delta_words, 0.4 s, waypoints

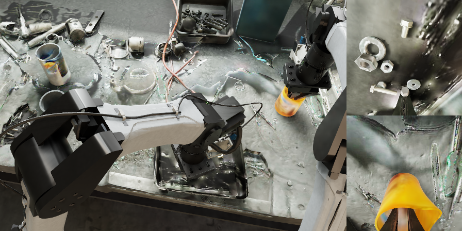R 330 641 409, 0 100 -2, 100 0 -8, 15. L 59 687 230, 1 100 -3, 36 -3 -93, 4. Camera 707, 2 88 47, 100 -3 0

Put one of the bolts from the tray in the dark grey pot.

R left 11 up 49 near 7 tipaway 5 ccw 2 tipright 1 close 1 L left 12 up 78 away 6 tipaway 0 close 4
